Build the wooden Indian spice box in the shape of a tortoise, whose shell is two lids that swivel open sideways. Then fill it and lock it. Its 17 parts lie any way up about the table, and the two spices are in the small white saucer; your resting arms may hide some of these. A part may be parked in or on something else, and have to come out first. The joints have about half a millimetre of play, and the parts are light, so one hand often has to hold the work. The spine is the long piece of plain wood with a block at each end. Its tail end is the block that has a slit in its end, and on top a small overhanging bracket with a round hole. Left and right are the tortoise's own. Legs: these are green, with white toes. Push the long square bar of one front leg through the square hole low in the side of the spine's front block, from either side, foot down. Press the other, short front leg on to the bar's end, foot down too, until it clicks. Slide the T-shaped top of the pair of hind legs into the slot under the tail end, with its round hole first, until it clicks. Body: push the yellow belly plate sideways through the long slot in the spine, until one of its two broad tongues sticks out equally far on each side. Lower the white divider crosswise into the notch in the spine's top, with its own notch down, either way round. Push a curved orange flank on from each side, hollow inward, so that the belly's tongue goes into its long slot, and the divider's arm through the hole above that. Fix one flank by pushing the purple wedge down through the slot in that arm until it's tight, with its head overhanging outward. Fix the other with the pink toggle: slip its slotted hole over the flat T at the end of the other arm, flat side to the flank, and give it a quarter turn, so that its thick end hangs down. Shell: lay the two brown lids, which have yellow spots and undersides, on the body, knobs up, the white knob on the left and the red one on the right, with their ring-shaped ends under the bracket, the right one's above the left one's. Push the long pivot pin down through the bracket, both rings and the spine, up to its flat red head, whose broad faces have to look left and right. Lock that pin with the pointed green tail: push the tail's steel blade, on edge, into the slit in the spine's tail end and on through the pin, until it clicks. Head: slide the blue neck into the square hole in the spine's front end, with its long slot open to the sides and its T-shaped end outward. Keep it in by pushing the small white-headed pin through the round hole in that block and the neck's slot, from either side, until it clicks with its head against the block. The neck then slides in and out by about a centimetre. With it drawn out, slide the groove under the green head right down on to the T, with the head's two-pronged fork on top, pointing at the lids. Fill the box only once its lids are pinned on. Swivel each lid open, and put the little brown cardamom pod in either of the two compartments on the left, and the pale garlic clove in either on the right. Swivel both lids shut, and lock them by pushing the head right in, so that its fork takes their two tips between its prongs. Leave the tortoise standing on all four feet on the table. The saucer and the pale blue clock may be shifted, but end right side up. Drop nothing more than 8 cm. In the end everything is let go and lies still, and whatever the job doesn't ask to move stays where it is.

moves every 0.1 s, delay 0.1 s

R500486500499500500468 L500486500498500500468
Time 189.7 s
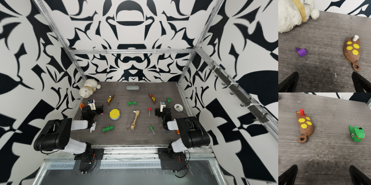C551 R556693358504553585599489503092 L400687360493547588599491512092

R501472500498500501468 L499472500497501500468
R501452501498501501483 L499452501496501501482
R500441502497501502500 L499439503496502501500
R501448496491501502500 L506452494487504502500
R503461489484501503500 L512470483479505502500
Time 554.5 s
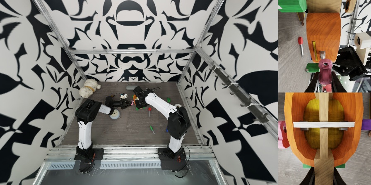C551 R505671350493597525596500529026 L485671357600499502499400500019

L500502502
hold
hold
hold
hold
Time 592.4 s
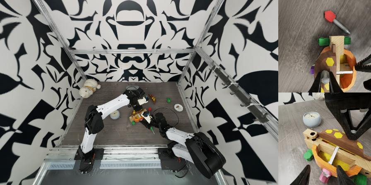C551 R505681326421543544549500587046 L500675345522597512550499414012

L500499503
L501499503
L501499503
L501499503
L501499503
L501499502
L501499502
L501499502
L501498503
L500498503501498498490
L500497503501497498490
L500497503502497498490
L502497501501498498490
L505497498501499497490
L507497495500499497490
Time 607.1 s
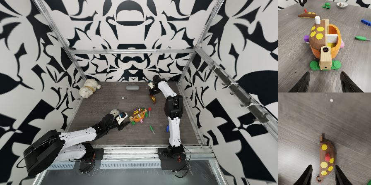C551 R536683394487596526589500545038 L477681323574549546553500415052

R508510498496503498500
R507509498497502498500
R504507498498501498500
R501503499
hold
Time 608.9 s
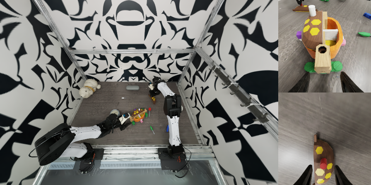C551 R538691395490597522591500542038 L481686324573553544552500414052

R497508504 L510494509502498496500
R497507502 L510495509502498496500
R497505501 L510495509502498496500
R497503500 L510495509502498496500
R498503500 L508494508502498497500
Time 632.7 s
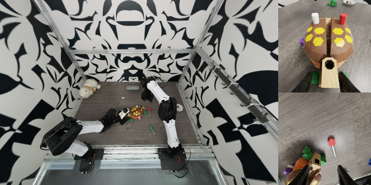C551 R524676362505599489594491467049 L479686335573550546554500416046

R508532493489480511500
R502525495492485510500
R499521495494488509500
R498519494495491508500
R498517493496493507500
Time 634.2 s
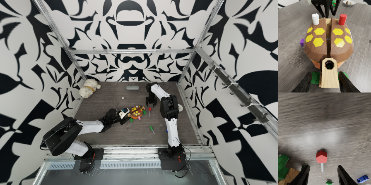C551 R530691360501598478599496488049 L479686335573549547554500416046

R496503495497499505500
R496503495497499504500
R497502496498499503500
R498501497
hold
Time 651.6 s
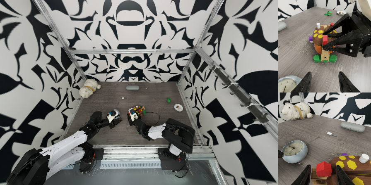C551 R482674336450527582585500552044 L463673324578542546551500414046

R510492483 L519516510497499505506
R521486481 L527522516496499506500
R531484484 L530522519498498505500
R533485498 L520510517501497502500
R529490506498502498500 L511501512503497499500
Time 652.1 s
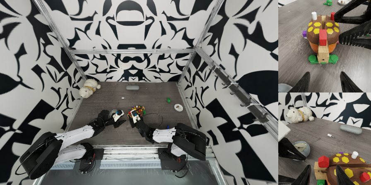C551 R487665330448523582585501553044 L471682328574553542551499414051

R524497511497501496500 L504494507504498498500
R518504508496498495500 L504495504502499498500
R513504504496497496500 L503497502
R509503502497496497500 L503498502
R507502501498496498500 L503499501
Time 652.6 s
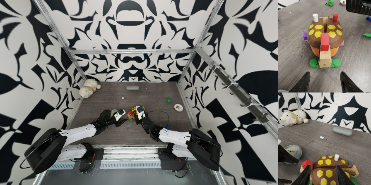C551 R495662335451525584586500550044 L472681329574550545552500415051

R506501501498497499500 L502500500
R506500501498497499500
R506499501
R506498502
R503499501
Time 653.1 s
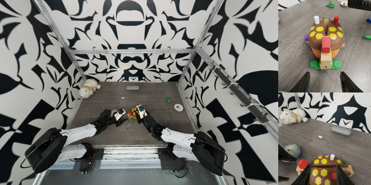C551 R498661336451526583586499551044 L472681330574550546553500415051

hold
hold
hold
hold
hold
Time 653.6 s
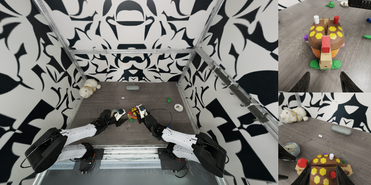C551 R499661336449528582585500553044 L472681330574550546553500415051

hold
hold
hold
L503502502
L506504504
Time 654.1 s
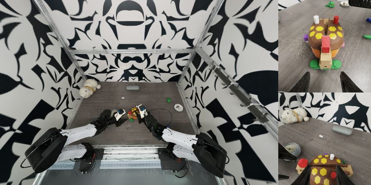C551 R498661336449527581585500553044 L472681330574550545552500415051

L509505506
L510504507
L510502509
L509502509502499499500
L509501510502499499500
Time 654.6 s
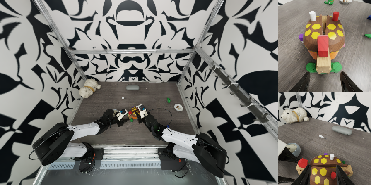C551 R498661336449527581585500553044 L476685331574552544551499414051

L510502509502499498500
L510502509502499498500
L510502509
L506500507
L503497506
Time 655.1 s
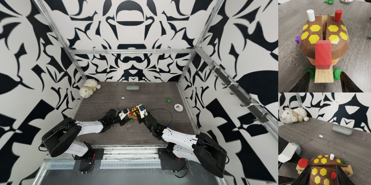C551 R498661336449527581585500553044 L480687334574551544551499414051

L501497503
L500498502
L500499502
L500499502
hold
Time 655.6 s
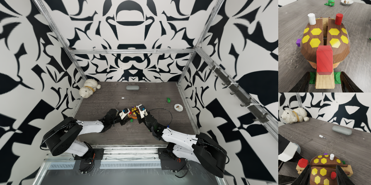C551 R498661336449527581585500553044 L480686334574550545552500414051

hold
L499500500500499500460
L499500500500500500460
L500500500500500500466
L500500500500500501475
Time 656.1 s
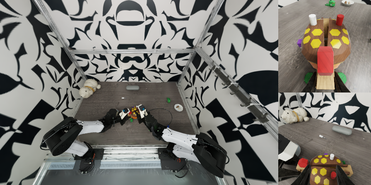C551 R498661336449527581585500553044 L480686334574550545552500415026

L500500500500500501475
L500500500500500500475
L499491500
L498482501
L496482504500506501490
L495483507501513500490
L496485510502519499490
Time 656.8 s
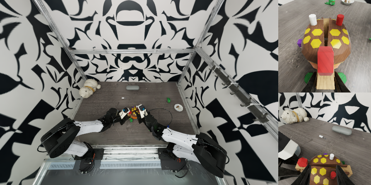C551 R499661336449527582585500553044 L479685335574553542550499413026

L498487510503523498490
L502488508504526497490
L504488506504528496490
L504489503503529496490
L505489500502530495490
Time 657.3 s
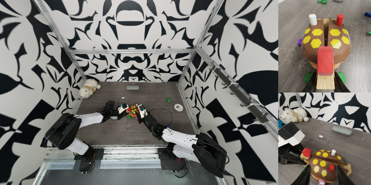C551 R499661336449527582585500553044 L476684342580554527533499406026

L506489497502531495490
L505489494500531494490
L505490492499531494490
L505491490497531493490
L504491487496529493490
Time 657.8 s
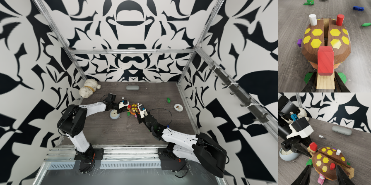C551 R499661336449527582585500553044 L477683351583555504502504400026

L503492484495527493490
L501496478493521493490
L500500475492515494490
L500503475491510494490
L500504478491507495490
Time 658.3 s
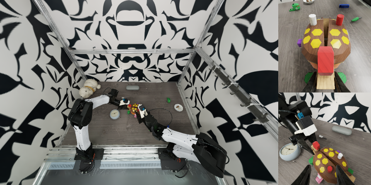C551 R499661336449527582585500553044 L478684352583554488482506402026

L500505482492505495490
L499506484492504496490
L499507485493503497490
L499507485492503498490
L498506485493503498490
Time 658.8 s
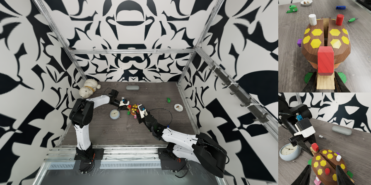C551 R499661336449527582585500553044 L478685351584552486480506402026

L498506485493503498490
L498505485493503499490
L498505485493503499490
L498505485493503499490
L498505486493502499490
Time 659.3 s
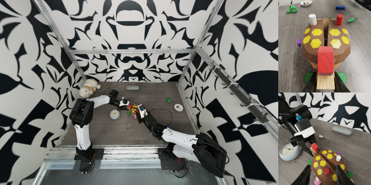C551 R499661336449527582585500553044 L478685351585551485479506402026

L498504488494501500490
L499502490495501500521
L499501493496500500521
L500500496498500500519
hold
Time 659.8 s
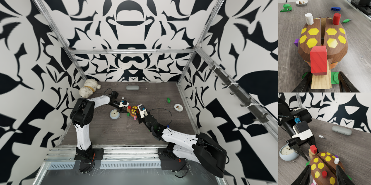C551 R499661336449527582585500553044 L477687347584550480477499403045

L502498503
L502497503
L501498503
L501498503
L501498503
L501498503
L500499502
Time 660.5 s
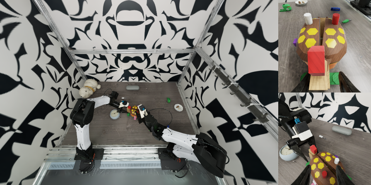C551 R499661336449527582585500553044 L477686347585550480478500403046

L500499502
hold
hold
R502507498497500498500 L487491504
R505513497493500495500 L475484506
R509521493488500491500 L467476509496498501500
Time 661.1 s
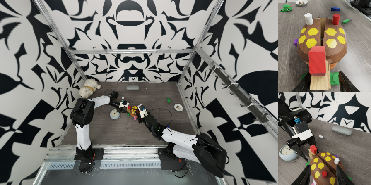C551 R499661336449528581585500553044 L476685348585550480477500403046

R512528490483500488500 L462472511492495502500
R514533485479499487500 L476476506486493503500
R518538482476499485500 L489483499480492504500
R521541477475499485500 L499488497476490505500
R523541474474499484500 L502489499474488505500
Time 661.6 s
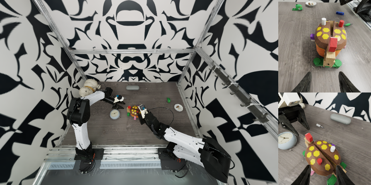C551 R504667334455546576585498552044 L467677354585550484487490401046

R525541471473500485500 L503489502473487505500
R527539470473501485500 L503489503473486505500
R529537468473501486500 L503490504473485505485
R530535466473502486500 L503491503472485505485
R530532465473502486500 L503490504473486505491
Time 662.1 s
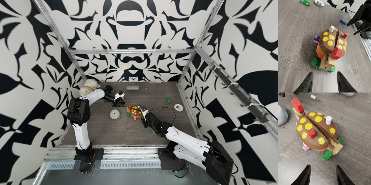C551 R514678326467573560586497551044 L468673355586549484506460409032

R529530464472503487500 L503488505473486505500
R530528463472503487500 L503489505473486505500
R531528461472504487500 L502491504473485505500
R531527458471504487500 L502491503473485505500
R531525457471505487500 L503491504473486505500
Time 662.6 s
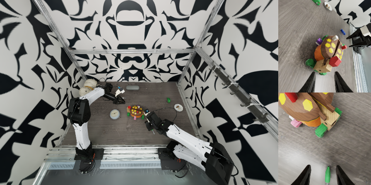C551 R523685317480590540588499547044 L469668358586549485523436427031

R527524461473505488500 L503489505474486505500
R524525465476504490500 L503489505474486504500
R517520472482503492500 L503491503473486504500
R512513479487502495500 L502491504473486505500
R508510482490501496500 L502491504473486505500
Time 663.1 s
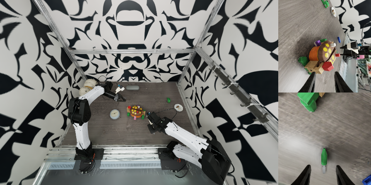C551 R529690310489597523590500543044 L470663360586548485537419454031

R508509484491501496500 L503490504474486505500
R507509485492501496500 L502491503473486505500
R507509486492500497500 L502491503473486504500
R506507488493500497500 L502491504473486504500
R505505491495500498500 L502491503473486504500
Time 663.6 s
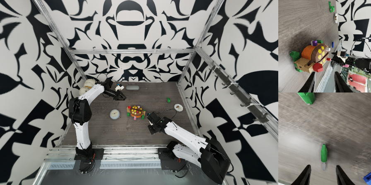C551 R530691308491598519590500543044 L470659362587548486545412482031

R503504494497500498500 L502491503474486505500
R502502497 L502491503474486505500
R501501499 L503491503474486505500
L502491503473486505500
L502492503473486504500
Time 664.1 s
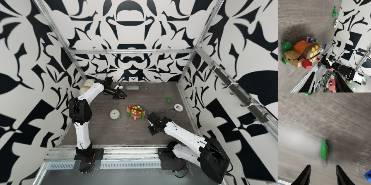C551 R531691306493599515590500543044 L471654364587547487548415520031

L502492503473486504500
L502492502473486504500
L502492502473486505500
L502491502473486505500
L502492502473487504500
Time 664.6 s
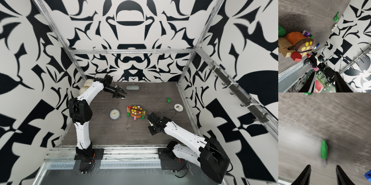C551 R531691306493599515590500543044 L472649365588546488545427552031

L501492502473487504500
L501493501472486504500
L501493500472486505500
L501493500473487505500
L501494500480490504500
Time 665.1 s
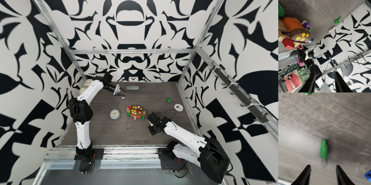C551 R531692306493599515590500543044 L473645366589545489536448577031

L501496500481491504500
L500498500480491504500
L500497500482491503500
L500497500482491503500
L500497499482491503500
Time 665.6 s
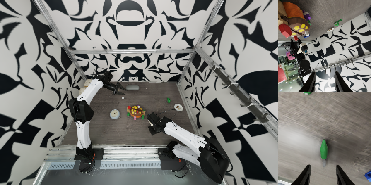C551 R531692306493599515590500543044 L473642366589545489529464588031

L500497499486494503500
L500497499491496502500
L500499499495498502500
L500503499496499502500
L500503499497499502500
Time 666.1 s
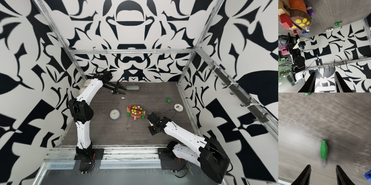C551 R531692306493599515590500543044 L474641366589544489524474594031

L499503499497499502500
L499503499
L499503500
L499503501
L499503501
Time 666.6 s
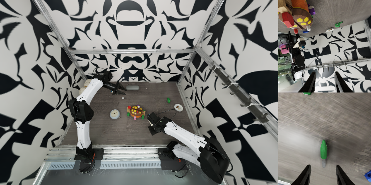C551 R531692306493599515590500543044 L474641366589544489523477595031

L499502501
hold
hold
hold
hold
